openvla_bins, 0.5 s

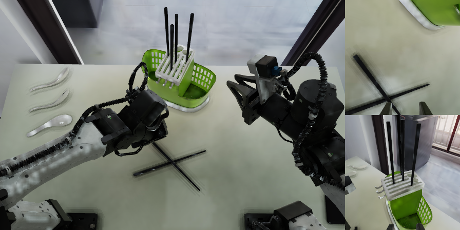R 141 -75 603, -62 -58 53, 77 -59 26, 21. L -39 42 757, 34 5 94, 87 -39 -30, 27. Camera 840, 1 -41 -91

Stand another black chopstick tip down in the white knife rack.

128 128 128 128 128 128 57 134 154 149 88 104 102 76
